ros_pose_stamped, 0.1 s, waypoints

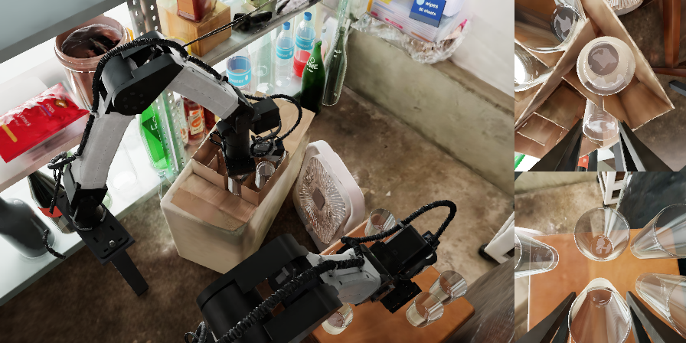R 360 -304 159, 52 -11 -85, -20 -98 0, 68. L 348 134 70, -1 0 -100, -50 -87 0, 46. Camera -32 -327 960, 39 40 -83, 72 -69 0
right_pose: {position: {x: 0.3601, y: -0.3045, z: 0.1588}, orientation: {x: 0.957, y: -0.097, z: 0.272, w: 0.027}}
right_gripper: {position: 0.0680}
left_pose: {position: {x: 0.3477, y: 0.1342, z: 0.0700}, orientation: {x: 0.966, y: -0.257, z: -0.004, w: 0.001}}
left_gripper: {position: 0.0460}

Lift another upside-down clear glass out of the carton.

right_pose: {position: {x: 0.3635, y: -0.3039, z: 0.2170}, orientation: {x: 0.957, y: -0.094, z: 0.272, w: 0.022}}
right_gripper: {position: 0.0683}
left_pose: {position: {x: 0.3492, y: 0.1337, z: 0.1218}, orientation: {x: 0.967, y: -0.256, z: -0.005, w: 0.002}}
left_gripper: {position: 0.0004}
